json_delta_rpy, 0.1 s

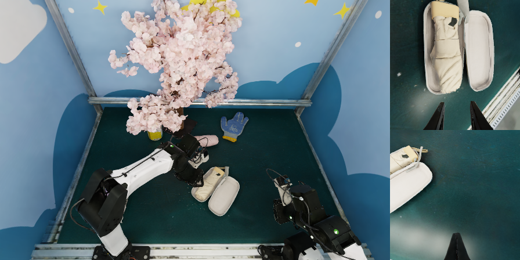R 157 -256 131, 61 15 -78, 25 -97 1, 0. L 243 29 108, -4 -46 -89, -57 -72 40, 31. Camera -122 67 891, 63 -3 -78, -1 -100 3

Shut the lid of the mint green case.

{"right": {"rotation": {"roll": 0.0, "pitch": 0.1, "yaw": 0.0}}, "left": {"rotation": {"roll": 0.1, "pitch": 0.0, "yaw": -0.3}, "grip": 0.33}}
